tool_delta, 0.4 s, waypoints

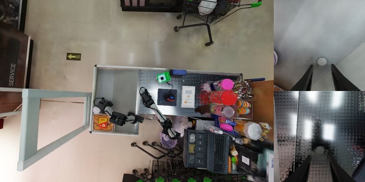R 113 1281 -28, -2 98 19, 99 -1 16, 44. L -342 1361 -107, -11 98 14, 78 0 63, 44. Camera 1308, 0 100 4, 100 0 0

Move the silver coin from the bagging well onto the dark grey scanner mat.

R498500519500502500499 L499500513500502500499
